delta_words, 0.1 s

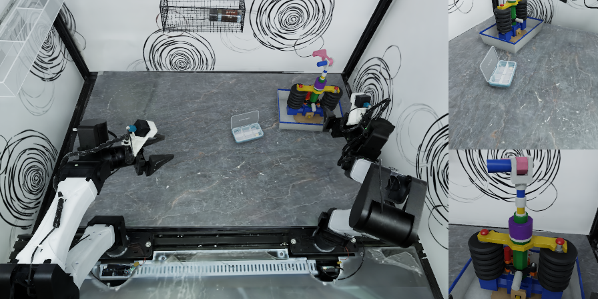R 383 651 569, -14 11 98, 99 0 15, 93. L -149 637 406, 84 30 44, 46 2 -89, 65. Camera 860, 2 85 53, 100 -3 0

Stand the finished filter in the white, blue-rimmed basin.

R down 3 near 4 tipaway 0 open 1 L right 0 tipaway 0 open 1
